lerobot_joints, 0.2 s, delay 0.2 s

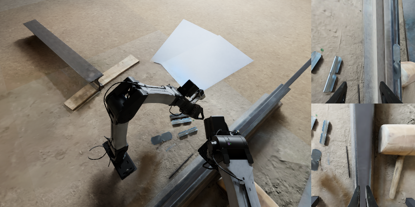R joints 54 122 125 -83 14 50, 292 23 281, 28 -1 -96, 5 -100 2, 10. L joints -2 104 65 -16 27 -22, 437 218 184, 49 -47 -74, 4 -83 55, 52. Camera 12 16 902, 34 46 -82, 81 -59 0
{"right_j1.pos": 54.1, "right_j2.pos": 122.3, "right_j3.pos": 125.0, "right_j4.pos": -83.5, "right_j5.pos": 13.6, "right_j6.pos": 49.6, "right_grip.pos": 11, "left_j1.pos": -1.9, "left_j2.pos": 104.3, "left_j3.pos": 64.9, "left_j4.pos": -16.4, "left_j5.pos": 26.7, "left_j6.pos": -21.8, "left_grip.pos": 55}

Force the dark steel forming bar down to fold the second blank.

{"right_j1.pos": 53.9, "right_j2.pos": 121.8, "right_j3.pos": 121.7, "right_j4.pos": -80.8, "right_j5.pos": 13.5, "right_j6.pos": 49.4, "right_grip.pos": 11, "left_j1.pos": -1.9, "left_j2.pos": 104.3, "left_j3.pos": 64.9, "left_j4.pos": -16.4, "left_j5.pos": 26.7, "left_j6.pos": -21.8, "left_grip.pos": 54}
